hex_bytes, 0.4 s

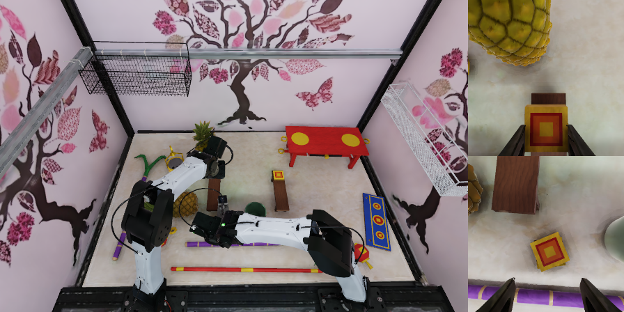R -33 816 337, -6 87 49, 100 1 10, 68. L -81 787 562, 0 87 50, 100 0 0, 42. Camera 880, 0 77 63, 100 0 0

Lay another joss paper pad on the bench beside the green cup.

8027FE7FC80080080042C800800800800800800987
